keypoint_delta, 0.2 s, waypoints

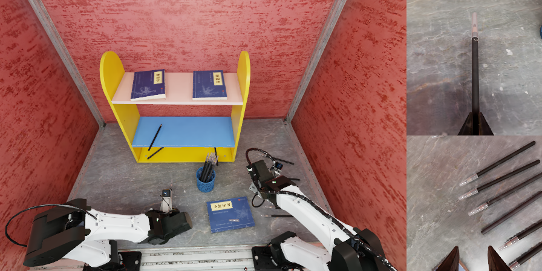R 253 754 372, 25 84 48, 82 8 -57, 32. L -145 813 300, -4 72 70, 100 2 3, 7. Camera 855, 0 75 66, 100 0 0

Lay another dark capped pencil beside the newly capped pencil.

R518502510511512483501514458 L500500500493500500507500500
